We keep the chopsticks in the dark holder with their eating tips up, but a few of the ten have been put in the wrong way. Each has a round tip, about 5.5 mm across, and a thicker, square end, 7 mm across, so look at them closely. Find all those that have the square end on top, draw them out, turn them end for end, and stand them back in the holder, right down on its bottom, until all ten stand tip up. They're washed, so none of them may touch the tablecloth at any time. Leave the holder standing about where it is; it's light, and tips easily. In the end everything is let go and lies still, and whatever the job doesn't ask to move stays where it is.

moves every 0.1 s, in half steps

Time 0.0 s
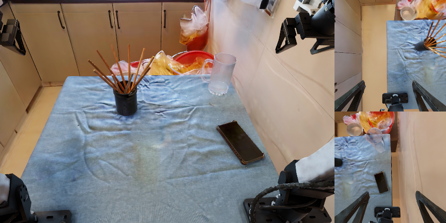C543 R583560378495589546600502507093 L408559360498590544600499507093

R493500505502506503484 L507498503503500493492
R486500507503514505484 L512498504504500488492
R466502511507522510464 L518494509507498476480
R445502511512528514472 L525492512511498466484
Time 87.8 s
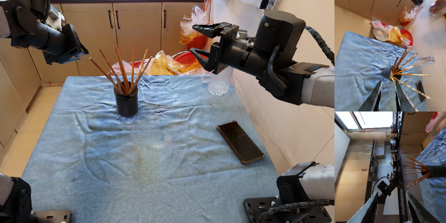C543 R516553378424501565500600499056 L441576393531565569585449510027

L502494489505504497500
L502494489503504498500
L502494489503504498500
L502494489502504496500
L502494489503504498500
L502494489503504498500
L502494489503504498500
L502494489502504496500
L502494489503504498500
L500496490
L500498490
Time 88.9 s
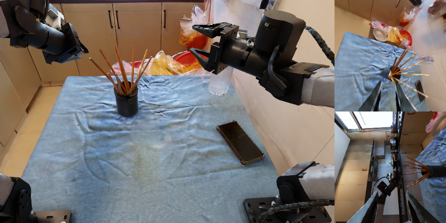C543 R516553378424501565500600499056 L441575393532565569585448509027

L500500490
L500500490
L500500490
L502498492
L500498493
L500498493
L500498493
L500498493
L500498493
L500498493
L502498496
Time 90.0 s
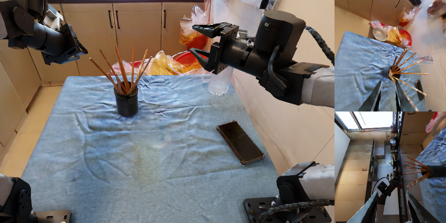C543 R516553378424501565500600499056 L441575392533564569585448508027

L503500498
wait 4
L502514506496492501500
L501526512490484500500
L505536521487476499500
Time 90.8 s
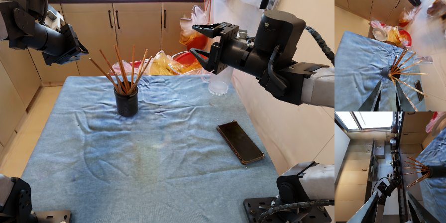C543 R516553378424501565500600499056 L442576392532564570584447510027

L511546527486472497500
L517556532487478499500
L520560532493484500500
L515558529494490502500
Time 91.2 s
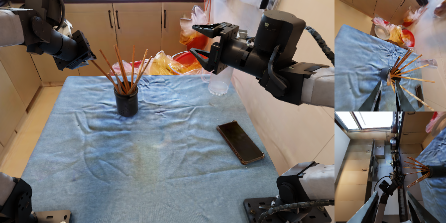C543 R516553378424501565500600499056 L446583395528567568583447517027

L514554524494492502500
L508540519496492501500
L505532511496494501500
L500526507494494502473
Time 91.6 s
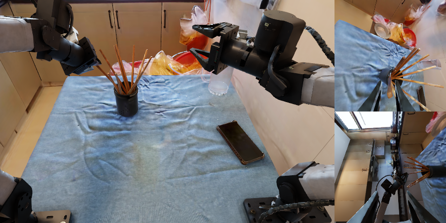C543 R516553378424501565500600499056 L448587397528568568583447518019

L497520507494494502473
L497520507494494502490
L497520507494494502494
L496520505494494502494
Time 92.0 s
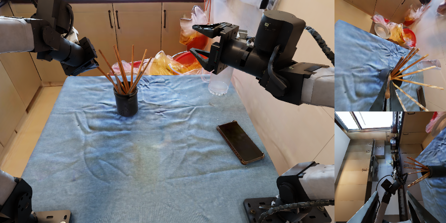C543 R516553378424501565500600499056 L448587397528568568583447518006

L496520505494494502494
L490492500497498502494
L484464494501500502494
L479456490499502503494
L475450485
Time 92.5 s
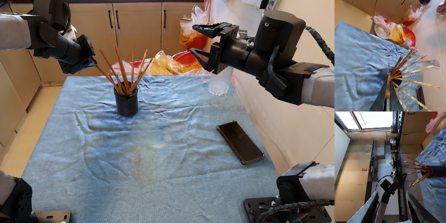C543 R516553378424501565500600499056 L447585396528568568583447518006

L472444480497502502494
L470446474494502502494
L469436473493502500494
L470428470493504500494
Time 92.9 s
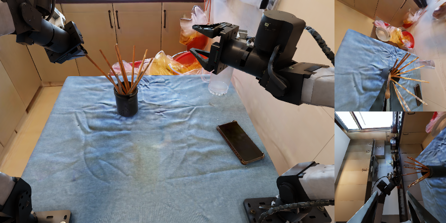C543 R516553378424501565500600499056 L441574394528567569583448517006

L475420471497504495494
L478416471500506490494
L488446475497504492494
L493444478502504482494
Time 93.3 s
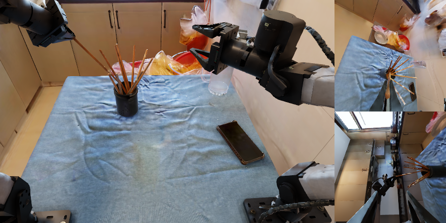C543 R516553378424501565500600499056 L437562392531563571581444515006

L496438481507504471494
L491430484513504459494
L493422486519504453494
L501430487521508449494
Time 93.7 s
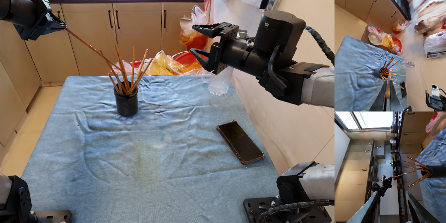C543 R516553378424501565500600499056 L434553390540552575571430511006

L507448488520510448494
L513466491516512445494
L516470491515512444494
L522470493515514444494
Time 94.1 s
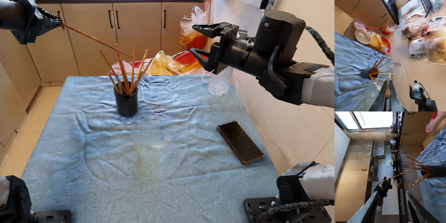C543 R516553378424501565500600499056 L433551388553535577551414504006

L523466491516514445494
L529468490513514445494
L535470488510512444494
L542476483506512445494
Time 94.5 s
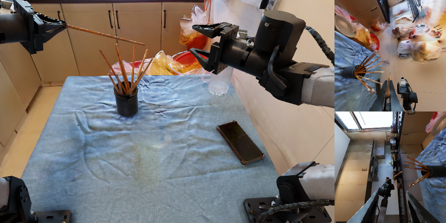C543 R516553378424501565500600499056 L437552386563517575527404500006

L548480482503512447494
R486494505501496502500 L551482482500510454494
R472490509504490502500 L548484482497510461494
R447488522504486502500 L537486487497506471494
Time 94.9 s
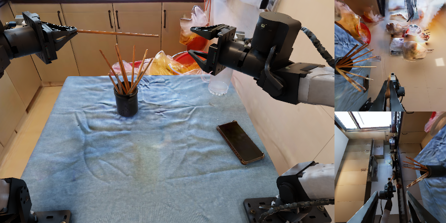C543 R514556380423503564502600497056 L445553382570505571506400501006

R428476530507484503500 L523492491496504481494
R438462523509486506500 L513494498498502489494
R438458518512490507500 L506496501498500494494
R442462515510496508500 L502496503
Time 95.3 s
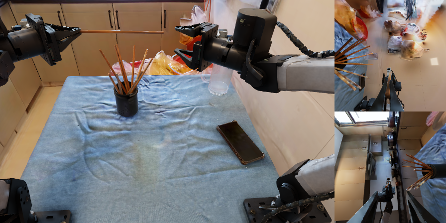C543 R505556384419505559503600496056 L447553381571502570501400502006

R445466516509498506500 L502498503
R452472516508500504500 L501498504
R464472518508504504500 L501498504
R465470516508504504500 L501498504
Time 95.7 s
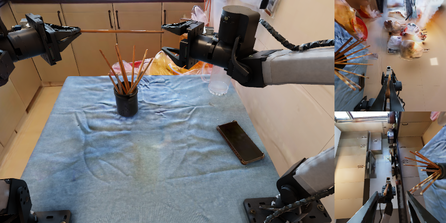C543 R498557386418505557503600496056 L447553381571502570501400502006

R469472514508504504500 L501500504
R475474512506504505500 L502498503
R482474510506504505500 L502500503
R481474508506502505500
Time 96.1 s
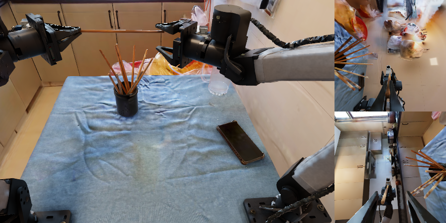C543 R494557387418505557503600496056 L447553381572502570500400502006

R480474506506502505500
R477474506506500505500
R479476505505500504500
R485476506505500504500
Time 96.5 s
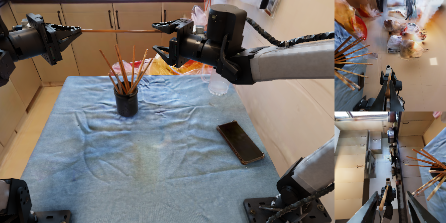C543 R491556387418504556503600496056 L447553381572501570500400502006

R489476505505502504500
R491478504505502504500 L498500504
R492480503505502504500
R492480503505502504500
R493480505505502504500
R493480505505502504500
R493480505505502504500
R493480505505502504500
R493480505505502504500
